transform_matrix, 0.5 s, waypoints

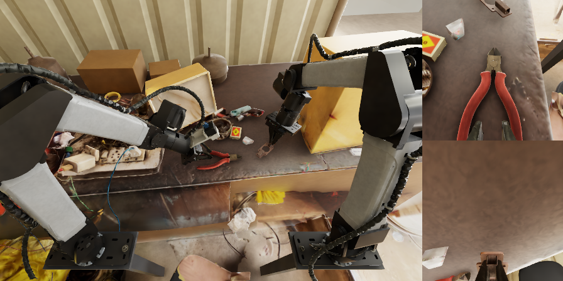R 328 -211 43, -16 18 -97, -73 -68 -1, 8. L 272 15 44, 11 -75 -65, -99 -15 2, 20. Camera -79 4 557, 62 0 -78, 0 -100 0
right matrix: 0.667 -0.729 -0.155 0.328 -0.706 -0.684 0.184 -0.211 -0.240 -0.013 -0.971 0.043; gripper: 0.008
left matrix: 0.113 -0.988 0.107 0.272 -0.643 -0.155 -0.750 0.015 0.757 0.016 -0.653 0.044; gripper: 0.020

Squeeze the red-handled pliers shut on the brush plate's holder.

right matrix: 0.662 -0.733 -0.156 0.334 -0.716 -0.680 0.157 -0.221 -0.222 0.008 -0.975 0.034; gripper: 0.000
left matrix: 0.109 -0.989 0.102 0.272 -0.640 -0.148 -0.754 0.014 0.761 0.017 -0.649 0.044
